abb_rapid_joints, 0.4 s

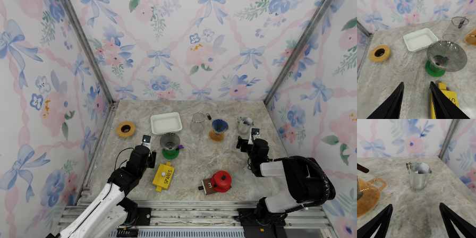R joints 2 90 20 48 9 1, 382 -321 79, 91 -13 -39, -12 -99 4, 93. L joints -27 42 29 -23 -17 -7, 257 224 156, 81 -11 -58, -17 -98 -6, 50. Camera -120 83 879, 63 0 -78, 0 -100 1
T_ROB_R: MoveAbsJ [1.7,89.5,19.9,47.6,8.9,1.2], vmax, fine, tool0;
T_ROB_R: g_MoveTo 92.6;
T_ROB_L: MoveAbsJ [-27.3,41.6,29.0,-23.3,-16.8,-7.4], vmax, fine, tool0;
T_ROB_L: g_MoveTo 50.5;

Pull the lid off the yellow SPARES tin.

T_ROB_L: MoveAbsJ [-41.9,41.1,34.4,-41.8,-22.4,-20.4], vmax, fine, tool0;
T_ROB_L: g_MoveTo 40.6;
